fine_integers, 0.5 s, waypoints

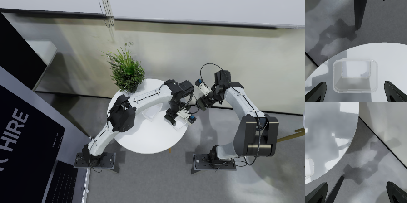R 308 -267 101, 29 26 -92, 66 -75 -1, 92. L 208 -136 74, -27 -26 -93, -70 71 0, 88. Camera -132 -14 886, 48 3 -87, 2 -100 -2
30801,-26745,10079,-27502,-10398,-5519,9157,20832,-13550,7382,10559,-25689,2008,8774

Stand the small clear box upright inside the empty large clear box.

30789,-26739,10079,-27506,-10392,-5508,9220,20021,-14106,5862,10289,-25425,1950,8780
